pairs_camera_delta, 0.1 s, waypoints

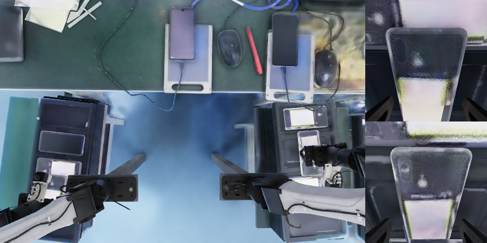R 473 110 815, -2 2 100, -100 9 -2, 91. L -473 281 820, -1 3 100, 99 10 0, 92. Camera 705, 2 -3 -100

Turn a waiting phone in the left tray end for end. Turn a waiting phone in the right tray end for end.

R: position x=-5 y=+3 z=+2 rotation rx=-1.1 ry=-0.6 rz=+1.2 grip=+1 | L: position x=-3 y=+0 z=+0 rotation rx=-0.3 ry=-0.1 rz=+1.1 grip=+1
